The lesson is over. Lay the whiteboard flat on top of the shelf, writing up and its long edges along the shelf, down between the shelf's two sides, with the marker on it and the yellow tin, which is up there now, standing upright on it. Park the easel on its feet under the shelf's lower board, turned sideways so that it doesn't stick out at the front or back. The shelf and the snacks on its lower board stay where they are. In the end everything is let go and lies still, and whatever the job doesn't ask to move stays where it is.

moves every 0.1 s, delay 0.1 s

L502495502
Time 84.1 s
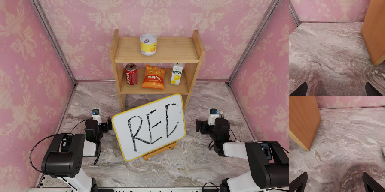C551 R585704373493548587600506504093 L435704377494536593600501506092

L504490503501501500500
L509473506503503500500
L514456511506505500500
L520437514507507500500
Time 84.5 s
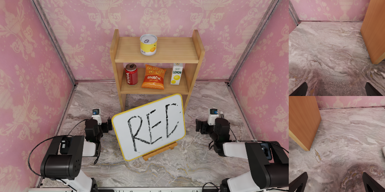C551 R585704373493548587600506504093 L436702377495536593600501505092

L524431512506509500500
L525433508504510499500
L525439504501511499500
L526443503499511499500
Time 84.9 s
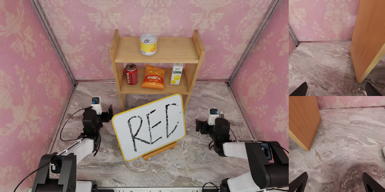C551 R585704373493548587600506504093 L442677382502524597600499498092

L527443503498512500500
L529441502499512500500
L530440501499511500500
L533440498500511500500
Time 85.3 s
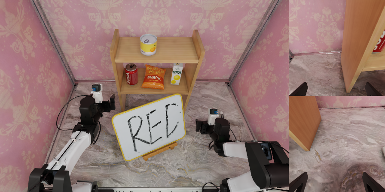C551 R585704373493548587600506504093 L449657385512521597599498488092

L535440496501510501500
L536440492502509501500
L536440489503508502500
L536441487503506502500
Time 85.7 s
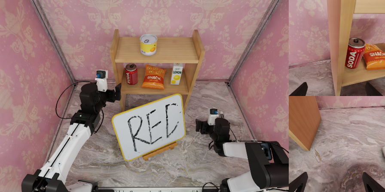C551 R585704373493548587600506504093 L461636384523517596597498477092

L534442487504505502500
L535445490503504502500
L535449494503504502500
L539456506502504502500
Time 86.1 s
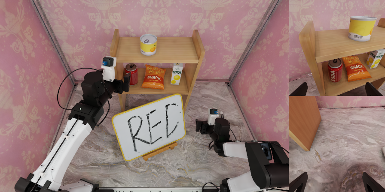C551 R585704373493548587600506504093 L474614380532509594595499468092

L541460515501505501500
L535475523500504501500
L526488523499503501500
L517498519498502501500
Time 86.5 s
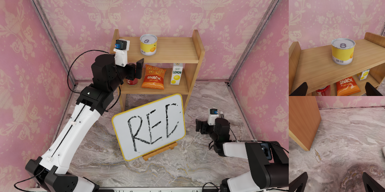C551 R585704373493548587600506504093 L488601386538506592592500462092

L514496515
L513492511500503500500
L512490507501503500500
L510492506501503500500
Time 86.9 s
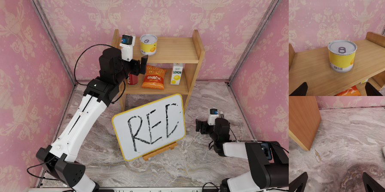C551 R585704373493548587600506504093 L491601392538508592592500461092

L510495505501503500500
L510496506501503500500
L510497506501503500500
L510496506501503499500
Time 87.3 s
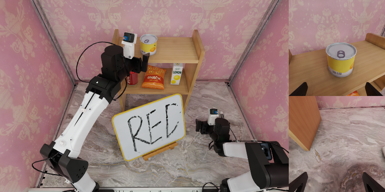C551 R585704373493548587600506504093 L493601394540508591592500460092

L508495503
L507494501
L505493499
L505492499
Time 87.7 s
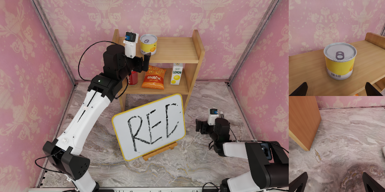C551 R585704373493548587600506504093 L494602395540509591591500459092

L505493499
L505493499
L504496499
L503498500
hold
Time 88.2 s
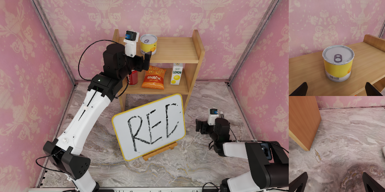C551 R585704373493548587600506504093 L495600395542507591591500458092

hold
hold
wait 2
L503500504
L505500508
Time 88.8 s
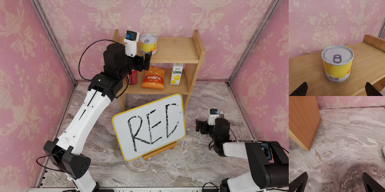C551 R585704373493548587600506504093 L495600395542507590591500458092

L511502518
L514505525
L511506520
L509509519
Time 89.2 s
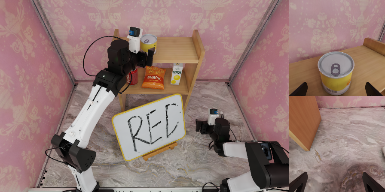C551 R585704373493548587600506504093 L499599401543505590590500457092

L507506517
L507501516
L506504515
L505508513
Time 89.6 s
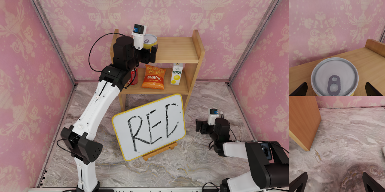C551 R585704373493548587600506504093 L502599407543505590590500457092

L504507512
L503507510
L503507510
L502507507
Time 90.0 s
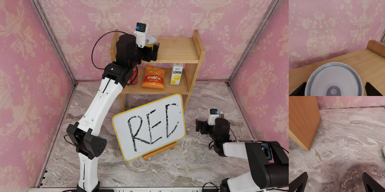C551 R585704373493548587600506504093 L504600410543505590590500457092

L502506507
L502507508
L502507507
L501508505
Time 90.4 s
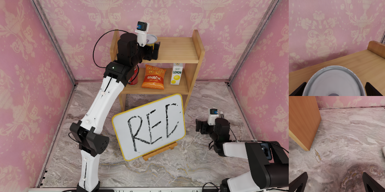C551 R585704373493548587600506504093 L505600412543505590590500457092

L500509503497500502500
L499507502
L499507502
L499507503
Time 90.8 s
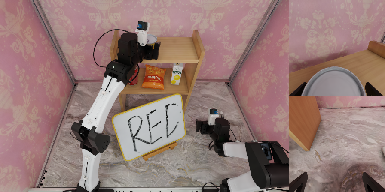C551 R585704373493548587600506504093 L505600412543506590590500457092

L499507503
L499506503499499501463
L499504502499499500463
L499502501500500500480
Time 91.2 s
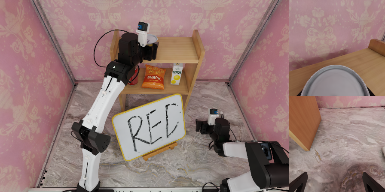C551 R585704373493548587600506504093 L505601413543507590590500457074

L500502501500500500482
L500502501500500500482
L500502500499500500482
L500502500
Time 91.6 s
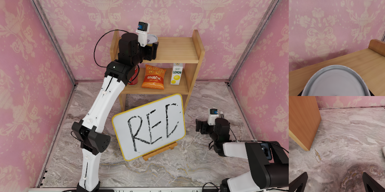C551 R585704373493548587600506504093 L505601413543507590590500457073

L500502500
L500502500
L500502500
hold
L500502500
L500502500
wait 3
L500502500
hold
hold
L499497498500500500490
L499492496501500500490
L498480490503500498490
L497469486506500497490
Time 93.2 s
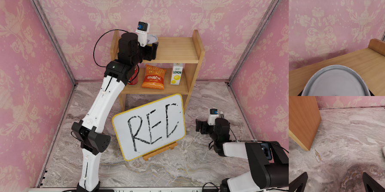C551 R585704373493548587600506504093 L505601412543508590590500457073

L493464479508500496490
L489459474510499496490
L480459464510499495490
L472458454510499495490
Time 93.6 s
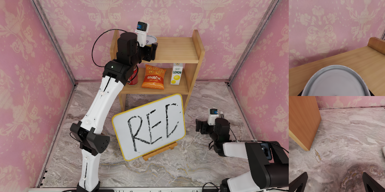C551 R585704373493548587600506504093 L504601410543510590590500457073

L470457452511499495490
L467457454511499495490
L467457457513498494490
L463456456514498494490
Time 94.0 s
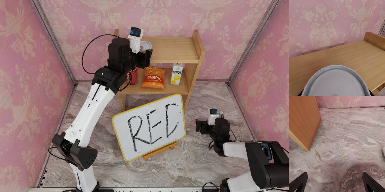C551 R585704373493548587600506504093 L497601398542514590590500457073

L470456465514498494490
L469458466514498494490
L468461465514497494490
L463464460515497494490
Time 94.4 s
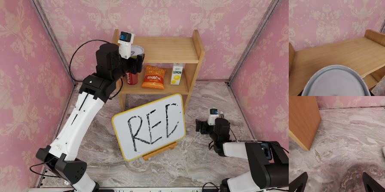C551 R585704373493548587600506504093 L489601389540514590591500459073

L470462466514497494490
L470465469515497494490
L469469471516496494490
L463477468516495495490
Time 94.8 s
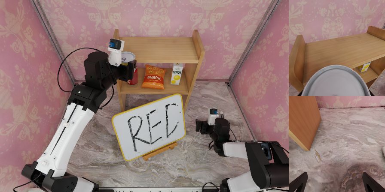C551 R585704373493548587600506504093 L480604382537516591593499462073

L471464474518496494490
L474460478522496493490
L474465483523497494490
L468479483521495495490
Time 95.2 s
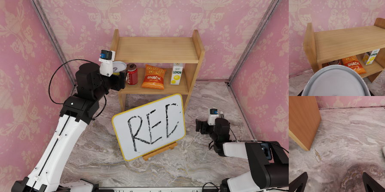C551 R585704373493548587600506504093 L471611377532518593595499467073

L475471486520496495490
L479468491522497495490
L480468495523498495490
L474477497523496496490
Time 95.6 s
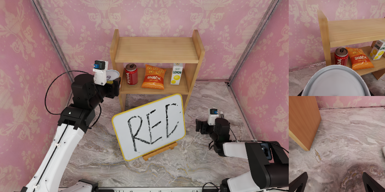C551 R585704373493548587600506504093 L463621376527519594596498472073

L480470496522497497490
L483468498523498497490
L483467501524498497490
L479475504524497498490
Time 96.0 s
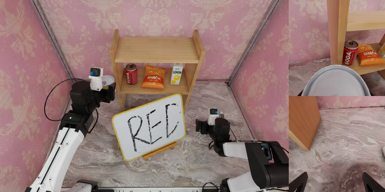C551 R585704373493548587600506504093 L456631377523520595597497477073

L484470502522498498490
L486470504523498499490
L486470508523498499490
L482480513522497500490
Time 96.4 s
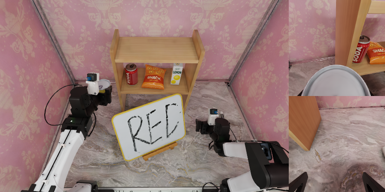C551 R585704373493548587600506504093 L451638380520519596598497481073

L486478511520498500490
L488479512521498500490
L489477512522498501490
L486481516523497501490
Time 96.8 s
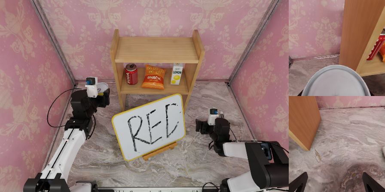C551 R585704373493548587600506504093 L446648384516520597599496484073

L488475512521498501490
L490476513521497501490
L491475515523497502490
L490481519523497502490
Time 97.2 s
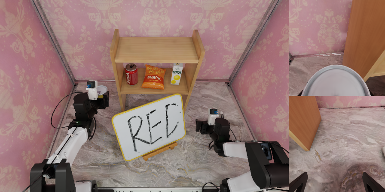C551 R585704373493548587600506504093 L443658389514520597599496487073

L490477515521497502490
L490477516521496502490
L492473518523495502490
L492479522524495502490
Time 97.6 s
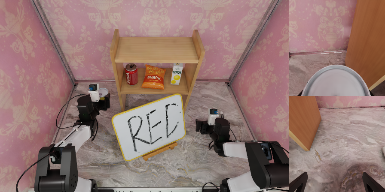C551 R585704373493548587600506504093 L441669394512520597599496488073

L493477516521495502490
L493478516521495502490
L493474519523495502490
L493479524523494502490
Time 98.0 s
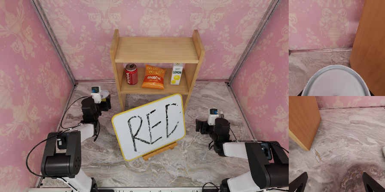C551 R585704373493548587600506504093 L440679399509521598600497492073

L494474519522495502490
L494470520523495502490
L495464524525495502490
L495469528526495502490
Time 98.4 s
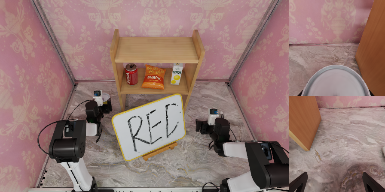C551 R585704373493548587600506504093 L438692403504523597600498496073

L496465523524496502490
L496468520523496502490
L494468521524495502490
L494470523525495502490
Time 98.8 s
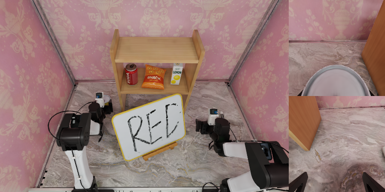C551 R585704373493548587600506504093 L436701408501522598600499499073

L495477520522496501490
L496476516520496501490
L497466514521497501490
L498472511517498501490
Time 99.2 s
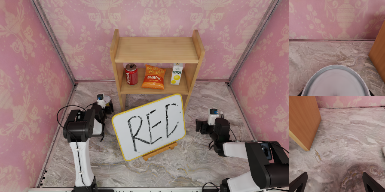C551 R585704373493548587600506504093 L435708413498517598600499502073

L499477508514498501490
L499480507512498501490
L499484505510499501490
L500487504508499501490
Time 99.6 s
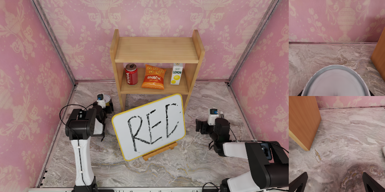C551 R585704373493548587600506504093 L435708415497513599600499503073

L500489503507499501490
L500492503506499501490
L500493502506499501490
L500496502505499501490
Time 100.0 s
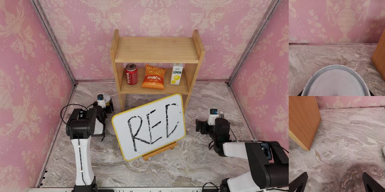C551 R585704373493548587600506504093 L435708415497511599600499503073

L500498502504499501490
L500498501503499501490
L500498500
L500498500502499501519
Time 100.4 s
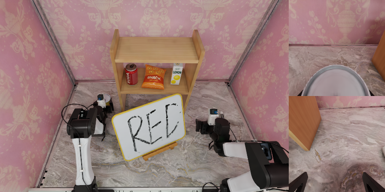C551 R585704373493548587600506504093 L435708416497509600600499503073

L500498500502499501519
L500497500502499501516
L500492500504499501500
L500489501504499500500
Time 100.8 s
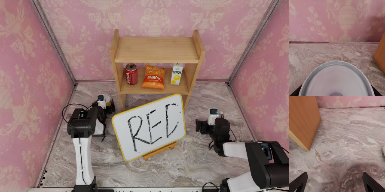C551 R585704373493548587600506504093 L434711416496511599600499504091

L501489501504500500500
L500491500504500500500
L500492500503500500500
L500494500
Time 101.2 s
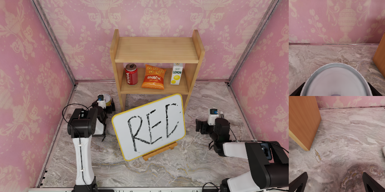C551 R585704373493548587600506504093 L434709416496509600600500504091

L500497500
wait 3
L501491499
L500484498
L500464495
